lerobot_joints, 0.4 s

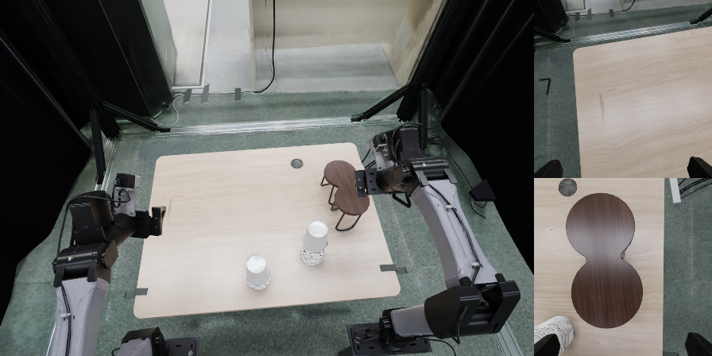R joints 1 83 86 -64 -1 -1, 349 -297 251, 48 3 -88, 4 -100 -2, 91. L joints 5 57 62 -44 13 10, 303 301 281, 77 -16 -62, -20 -98 1, 92. Camera -86 9 954, 56 -2 -83, -7 -100 -2
{"right_j1.pos": 1.2, "right_j2.pos": 82.9, "right_j3.pos": 86.0, "right_j4.pos": -63.7, "right_j5.pos": -0.6, "right_j6.pos": -0.6, "right_grip.pos": 99, "left_j1.pos": 4.6, "left_j2.pos": 56.6, "left_j3.pos": 61.8, "left_j4.pos": -43.9, "left_j5.pos": 13.2, "left_j6.pos": 9.7, "left_grip.pos": 100}

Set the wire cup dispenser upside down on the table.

{"right_j1.pos": 1.2, "right_j2.pos": 83.3, "right_j3.pos": 86.3, "right_j4.pos": -63.3, "right_j5.pos": 0.0, "right_j6.pos": -0.7, "right_grip.pos": 100, "left_j1.pos": 4.6, "left_j2.pos": 56.6, "left_j3.pos": 61.8, "left_j4.pos": -43.9, "left_j5.pos": 13.2, "left_j6.pos": 9.7, "left_grip.pos": 100}
